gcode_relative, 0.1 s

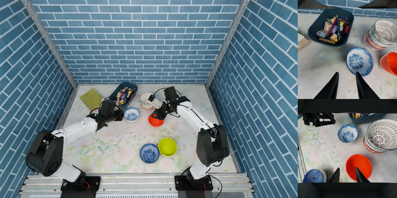R 346 -97 161, 20 61 -77, 86 -49 -15, 40. L 385 124 118, 67 -26 -70, -18 -97 19, 40. Camera -127 -58 883, 64 -1 -77, -1 -100 0

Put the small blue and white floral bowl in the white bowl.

T1 G91 G1 X-13.3 Y1.4 Z-3.6 A0.4 B0.0 C5.4 S40.3
T2 G91 G1 X0.0 Y0.0 Z0.0 A0.0 B0.0 C0.0 S39.7
